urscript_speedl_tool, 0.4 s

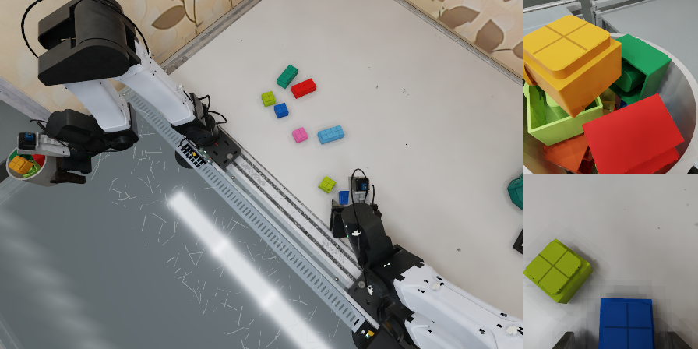R 205 698 134, -1 72 69, 100 -2 3, 59. L -520 665 233, -88 43 -20, -22 0 98, 94. Camera 714, -1 96 29, 100 1 0

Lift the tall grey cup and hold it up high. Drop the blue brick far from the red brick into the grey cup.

speedl(in_tool([-0.007, 0.000, 0.012, 0.01, 0.01, 0.00]), a=5) # right
rq_move(97) # right
speedl(in_tool([-0.001, 0.000, 0.033, 0.00, 0.00, 0.00]), a=5) # left
rq_move(0) # left
